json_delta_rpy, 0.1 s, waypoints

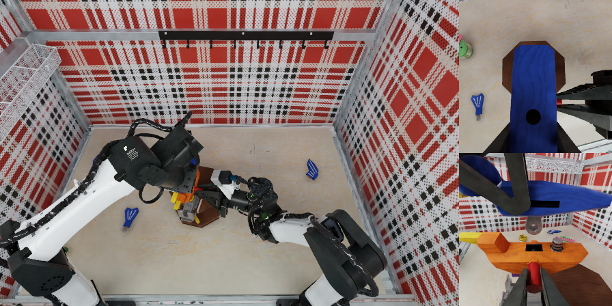R 278 13 219, 26 96 3, 96 -26 1, 14. L 272 53 291, 49 -12 -86, -25 -97 -1, 36. Camera -124 -61 876, 64 -1 -77, -1 -100 1

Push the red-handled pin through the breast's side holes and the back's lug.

{"right": {"position": {"x": 0.1, "y": -0.2, "z": 0.1}, "rotation": {"roll": 0.1, "pitch": 0.6, "yaw": -0.3}, "grip": 0.00}, "left": {"position": {"x": 0.5, "y": -0.1, "z": -0.2}, "rotation": {"roll": 0.3, "pitch": -0.4, "yaw": 0.0}, "grip": 0.00}}
